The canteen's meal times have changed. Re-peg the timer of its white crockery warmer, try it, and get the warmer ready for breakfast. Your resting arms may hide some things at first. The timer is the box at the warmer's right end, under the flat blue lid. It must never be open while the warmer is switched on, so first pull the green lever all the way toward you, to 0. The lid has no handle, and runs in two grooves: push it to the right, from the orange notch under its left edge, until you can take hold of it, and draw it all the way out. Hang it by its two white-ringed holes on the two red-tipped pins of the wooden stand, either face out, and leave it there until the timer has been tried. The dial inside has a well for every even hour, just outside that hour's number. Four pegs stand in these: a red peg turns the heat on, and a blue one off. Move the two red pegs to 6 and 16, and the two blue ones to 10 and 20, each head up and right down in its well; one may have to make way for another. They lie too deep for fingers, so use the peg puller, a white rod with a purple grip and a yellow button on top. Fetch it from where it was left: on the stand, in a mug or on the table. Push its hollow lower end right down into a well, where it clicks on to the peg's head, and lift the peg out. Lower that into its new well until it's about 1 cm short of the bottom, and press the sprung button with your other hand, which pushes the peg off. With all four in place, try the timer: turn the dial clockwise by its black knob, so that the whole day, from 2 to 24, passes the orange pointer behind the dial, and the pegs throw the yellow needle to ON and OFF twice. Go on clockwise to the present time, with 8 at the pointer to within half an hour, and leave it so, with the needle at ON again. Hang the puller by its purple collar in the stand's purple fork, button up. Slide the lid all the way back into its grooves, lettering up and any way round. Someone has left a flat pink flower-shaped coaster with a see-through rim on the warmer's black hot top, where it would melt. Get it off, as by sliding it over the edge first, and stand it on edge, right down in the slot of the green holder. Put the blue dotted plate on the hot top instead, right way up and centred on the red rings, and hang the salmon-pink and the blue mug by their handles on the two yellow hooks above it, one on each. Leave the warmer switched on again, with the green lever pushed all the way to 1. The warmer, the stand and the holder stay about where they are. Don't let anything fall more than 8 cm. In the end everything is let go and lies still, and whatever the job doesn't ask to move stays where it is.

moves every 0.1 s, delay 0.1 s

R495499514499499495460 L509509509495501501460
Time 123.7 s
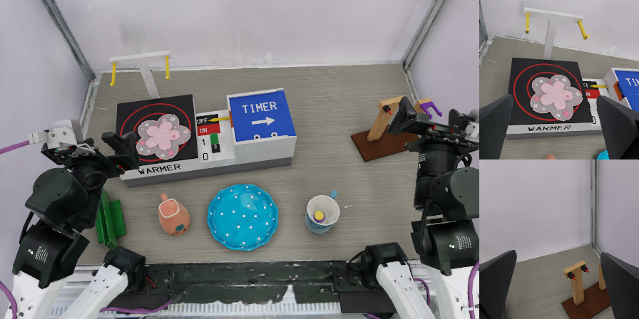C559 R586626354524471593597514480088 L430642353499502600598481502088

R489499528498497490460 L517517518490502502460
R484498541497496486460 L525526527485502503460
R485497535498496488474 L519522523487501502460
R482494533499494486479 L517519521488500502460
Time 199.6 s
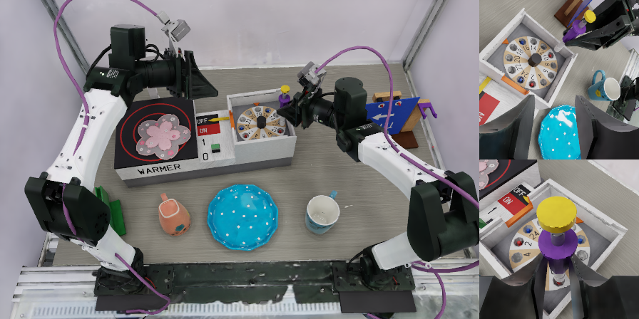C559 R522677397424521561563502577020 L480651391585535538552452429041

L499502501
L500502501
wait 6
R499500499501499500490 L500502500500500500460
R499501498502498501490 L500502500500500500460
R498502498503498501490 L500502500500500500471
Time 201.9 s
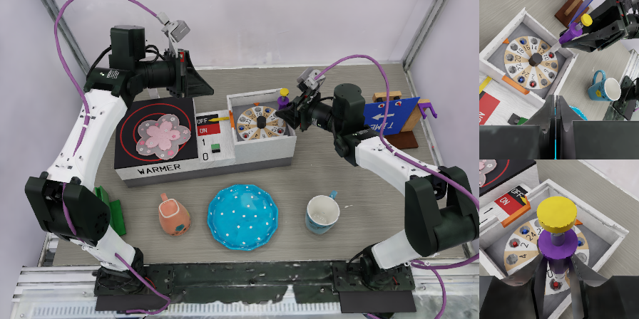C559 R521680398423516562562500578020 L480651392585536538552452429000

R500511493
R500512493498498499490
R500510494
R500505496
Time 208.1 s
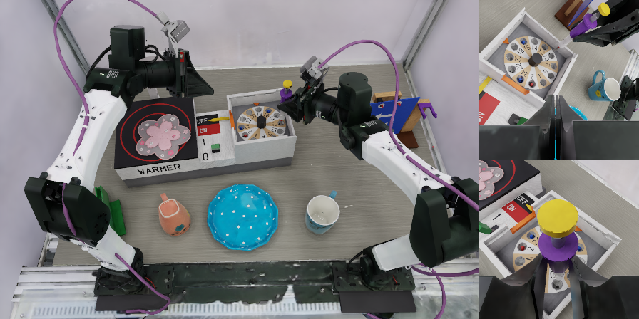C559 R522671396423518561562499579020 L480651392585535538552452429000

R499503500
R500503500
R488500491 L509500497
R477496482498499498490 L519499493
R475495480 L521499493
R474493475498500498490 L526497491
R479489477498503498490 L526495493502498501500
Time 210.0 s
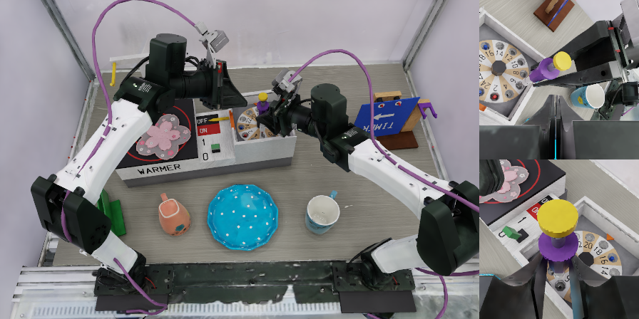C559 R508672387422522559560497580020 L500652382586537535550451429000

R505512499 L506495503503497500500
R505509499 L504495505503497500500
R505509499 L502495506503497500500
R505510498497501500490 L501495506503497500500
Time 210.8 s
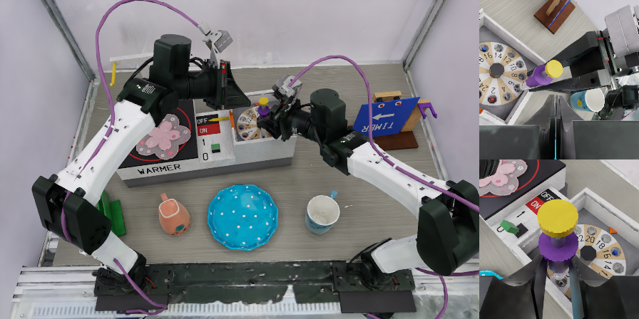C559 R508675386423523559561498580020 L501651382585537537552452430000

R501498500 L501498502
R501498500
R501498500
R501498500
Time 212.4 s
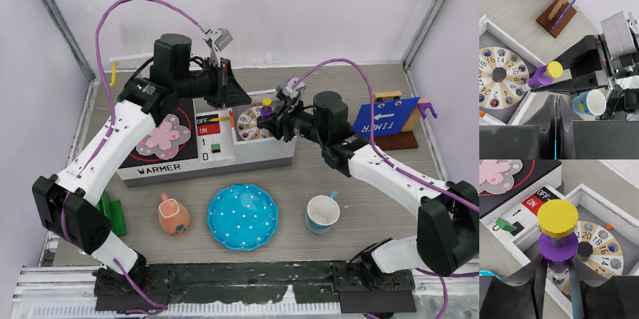C559 R510677387424522561562498578020 L502651383585536539552452429000

R496517502 L505506502
R496517502 L509510505
R496517503 L513514507
R496514502 L511513507
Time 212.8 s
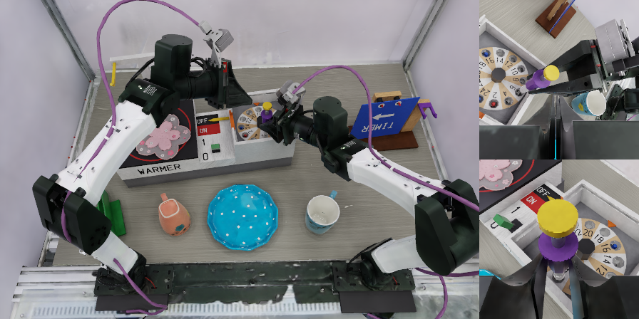C559 R510680387423521561562498579020 L503651383586535538551452429000

R497513502 L511515510
R497512502 L510517512
R497514501 L510519513
R497515502497499499490 L510521512498499502500
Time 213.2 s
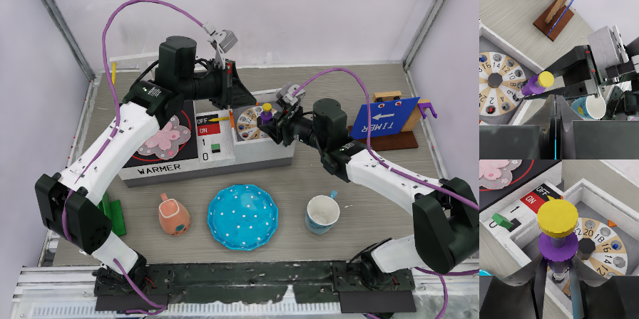C559 R510681387423520561562498579020 L505652383586534538551453428000

R497515501497499499490 L510521512498499502500
R497515502497499499490 L510520512
R497515501497499499490 L509519511
R498515501497499499490 L507517510
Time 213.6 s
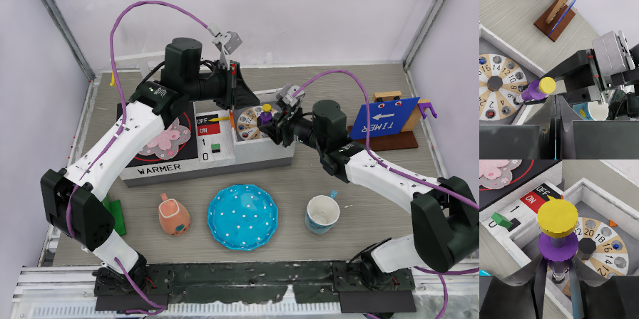C559 R510682387423519561562498579020 L507654385586534538551453428000

R498514501497500499490 L505515508
R498512501497500499490 L504513508
R498511502497500499490 L504513507
R498510502497500499490 L504513507
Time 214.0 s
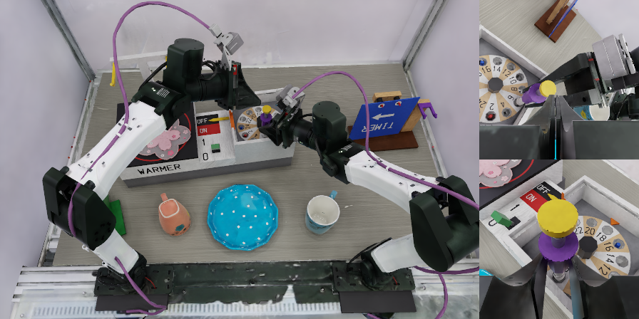C559 R510683387423519561562498579020 L507655385586534538551453428000

R498510502497500499490 L504512506
R498506501 L502509504
L501503502
hold
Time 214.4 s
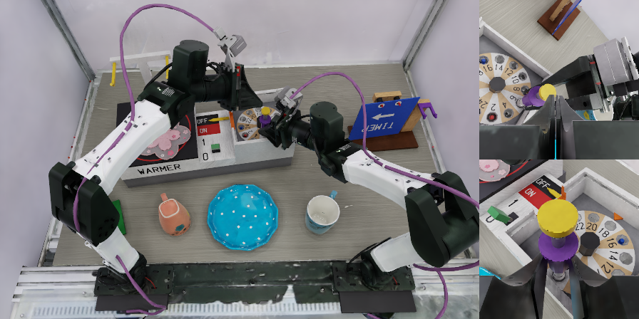C559 R510685387423522560562500579020 L508658387585536538552452429000

R500498500 L500498500
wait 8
L504505501
L509511503
L510518504
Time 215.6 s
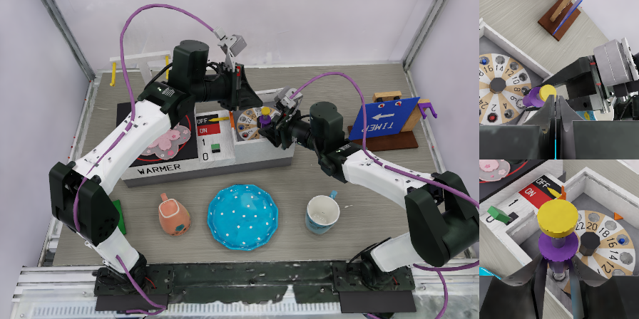C559 R510685387423522560562500579020 L509658387585536539552453429000

L510524504
L506521505
L503517504
L502512504
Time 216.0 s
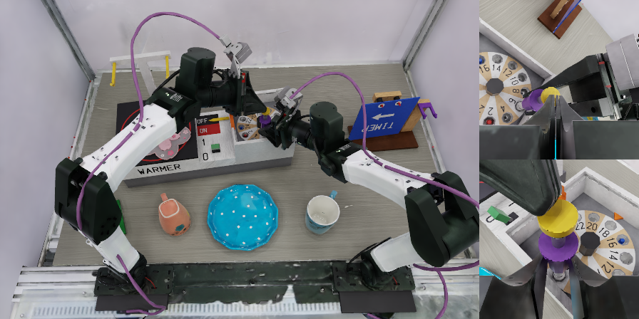C559 R510685387423522560562500579020 L511664387585537538552452429000

L502512503
L501510502
R500496500 L501511501
R500494500 L500514500
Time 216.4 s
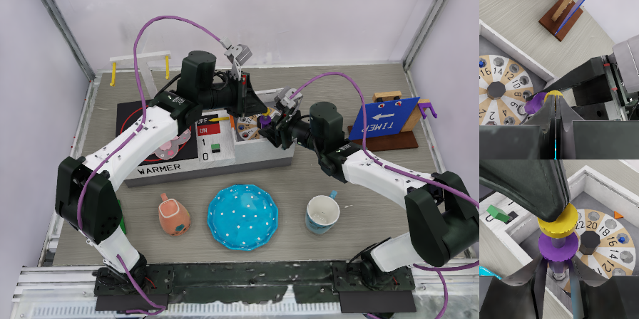C559 R510686387423523560562500579020 L512665388586534539551453428000

R499493500 L499517499
R499491500 L499519499498500502500
R498490500 L498519498497500503500
R498489500 L498517497496500503500
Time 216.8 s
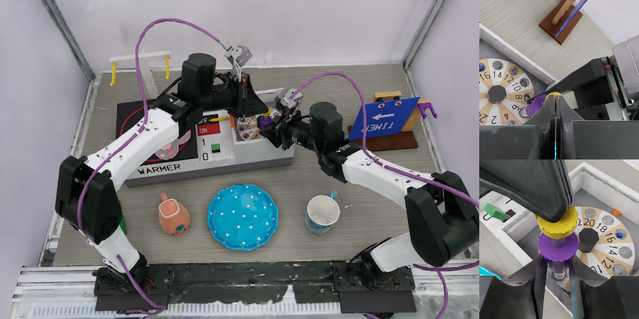C559 R511687388425524561563500578020 L512666389586532539551453427000

R497488499502498501490 L497517497496500503500
R498488499502498501490 L497517497496500504500
R497489499502498501490 L497517496496500504500
R498489500502498501490 L497517496495500504500
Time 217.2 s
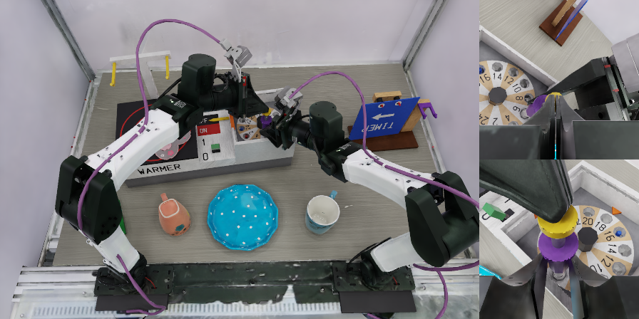C559 R511687388425525561563500577020 L512666389586532540550454427000

R497489499503498502490 L497517496495500504500
R497489499503498502490 L497516496495500504500
R497489499503498502490 L497515496495500504500
R497489499503498502490 L498512497496500503500
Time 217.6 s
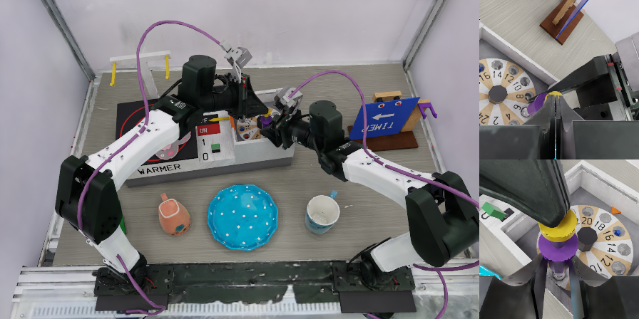C559 R511686388425525561563500578020 L512667389586532539551453428000

R498492499502498502490 L498512497496500503500
R498495500 L497511497497500503500
R498497500 L497511498497499503500
R498497500 L497510498497499503500
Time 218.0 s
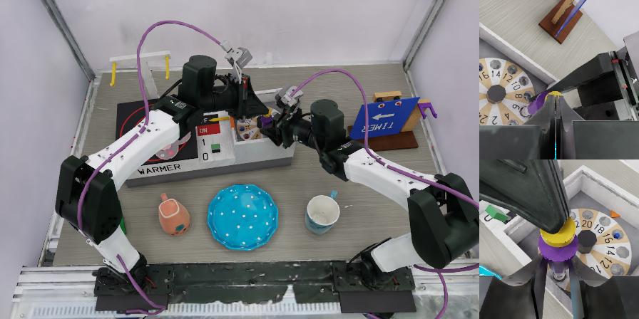C559 R511685387424524561562500578020 L512667388586532539550453427000

R498497501 L498510498497500502500
R498497501 L498509498497500502500
R498497501 L498509498497500502500
R498497501 L498509498497500502500
R498497501 L498510498497500502500
R498497501 L498509499497500502500
R498497501 L498509498497500502500
R498497501 L498509498497500502500
R499497501 L498509499497500502500
R499497501 L498509499497500502500
R499497501 L496495498497499502500
R499497501 L495480497498499502500
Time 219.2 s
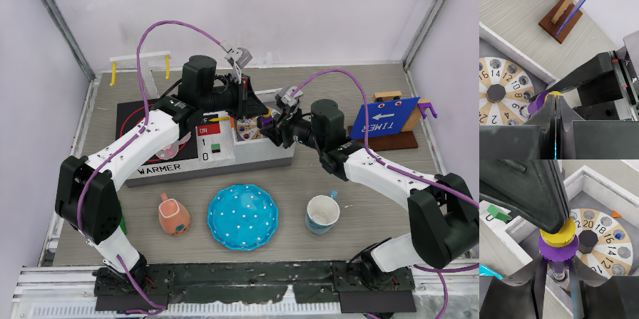C559 R510685387424524560562500579020 L512667388586533539550453427000

R499497502 L495479497498499502500
R501487504 L487466495
R504479505501504499490 L481456493
R505472506500504499490 L472451487503500498500
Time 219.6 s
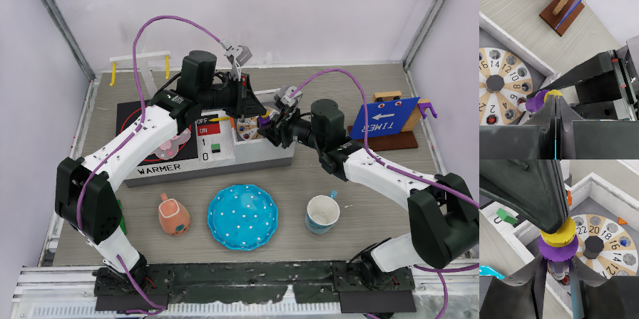C559 R508682386421521557558500581020 L510665387584539537553451431000

R507468505499505498490 L465450480504501497500
R509476502498505498490 L469458480504502497500
R505495502493505495490 L472458478507503494500
R499521506486505491490 L474457474511504492500
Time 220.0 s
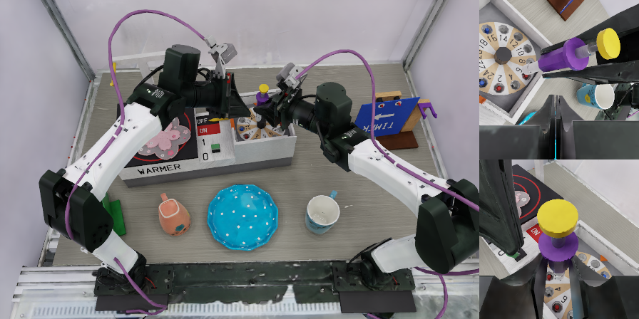C559 R507659389419505559559493581020 L499662381581547536558449436000

R497538509482505489490 L477457477513504491500
R488547516481505488490 L476453476515504490500
R483554520480505487490 L476451477516504489500
R484555520481506488490 L480456480515504490500
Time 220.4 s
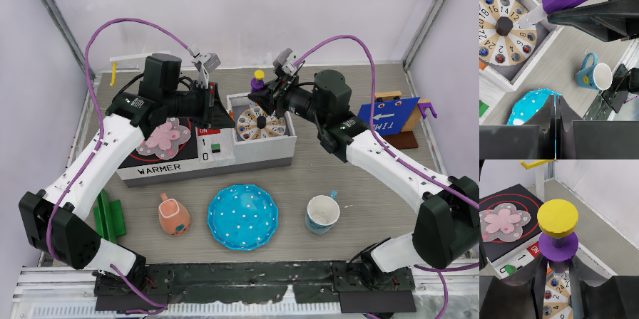C559 R501654393419504558558493581020 L490661373580548535558449437000

R484555520481506488490 L489458488515504490500
R489554517482506488490 L499458497515504490500
R490550517484506488490 L505462502515504491500
R495550513484506488490 L505463505514504491500
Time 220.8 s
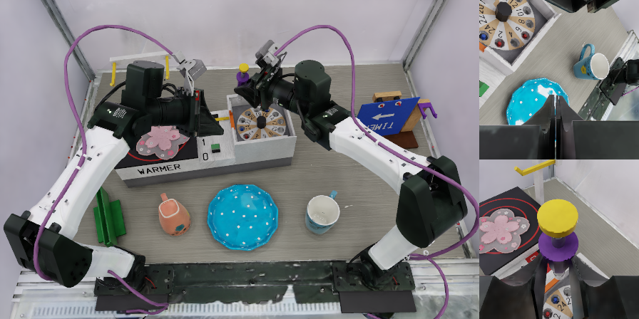C559 R493655399419505558558494581020 L485660368581547535558448437000

R502558507484506488490 L505462506515503491500
R507562503484506488490 L505462506515503491500
R509562502484506488490 L505463507515503491500
R509565502484505488490 L505464507515502492500
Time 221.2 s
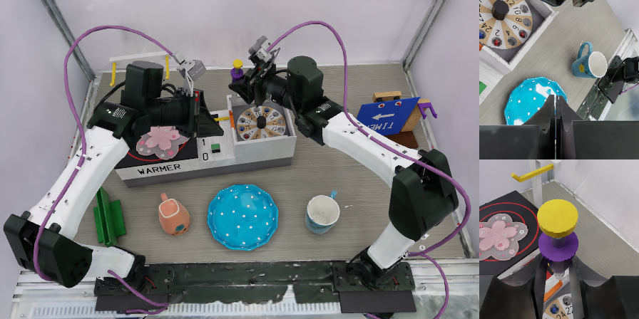C559 R492655400419505559558494581020 L486659368582545534556447436000

R508568501484505488490 L505468509514501493500
R508571501484505488490 L505475509511500495500
R509571501483505488490 L504484508508500497500
R509573500483505487490 L502493507504500498500
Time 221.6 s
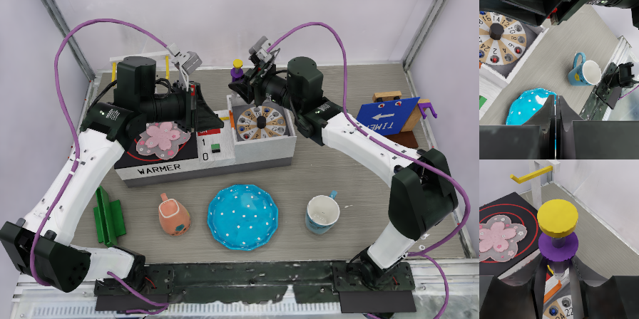C559 R492656401419505559559494581020 L486651369585537537552452429000

R509573500483505487490 L501499504
R509571500483505487490 L501502503
R509570500483505487490 L500504502
R509568500483505487490 L500505501
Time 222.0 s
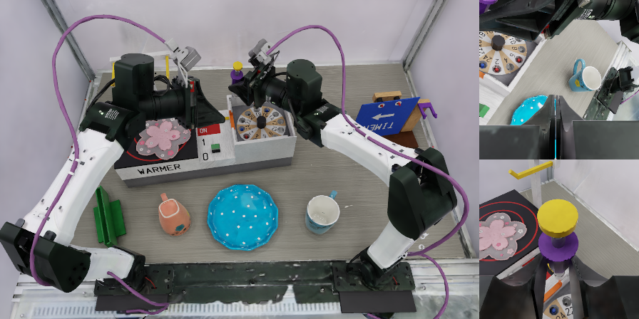C559 R491658401419505559559494581020 L487649370586534538551453428000

R510566499484505488490 L500505501
R510566499484505488490 L500505501
R510566499484505488490 L500505501
R509561499484504488490 L500505501
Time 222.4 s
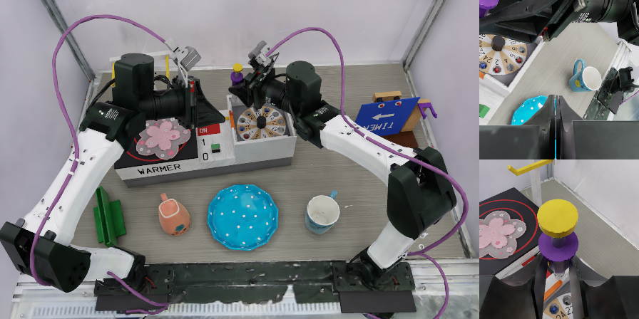C559 R492662401420508559559495580020 L487650370586535538551453428000

R507547498487503490490 L499504500
R506531496490502492490 L499503500
R505518495493501495490 L499503499
R503510495496500496490 L499503499
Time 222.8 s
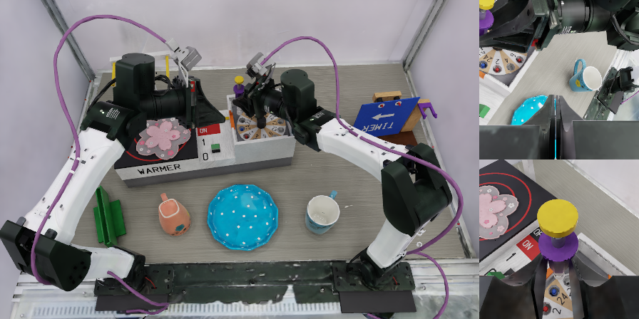C559 R494673401423519561562499578020 L487650370586535538551453428000

R501506496497499498490 L499503499
R501502497 L499503499
R500498497 L499503499
R499496498 L500502499
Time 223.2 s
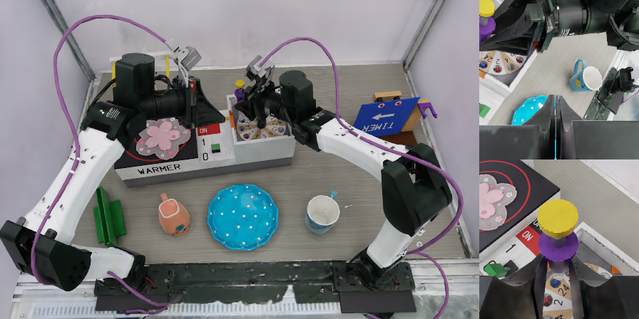C559 R494675401424523561562500578020 L487650370586535538551453428000

R499495499 L500502499
R499495499 L500503499
R499495499 L500502499
R499495499 L500502499
R499495499
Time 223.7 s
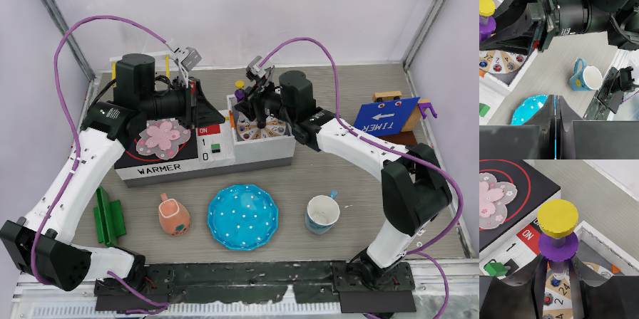C559 R494676400424523560562500578020 L487651370586535538551452429000

R500495500
R500495500
R500496500
R500498498
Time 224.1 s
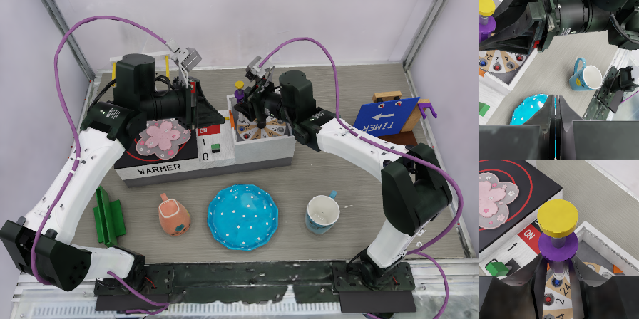C559 R494676400423523560562500579020 L487651370586536538551452429000

R500501496503500501490
R500506496
R499508497503500501490
R498506499503500501490
R498504501503501501490
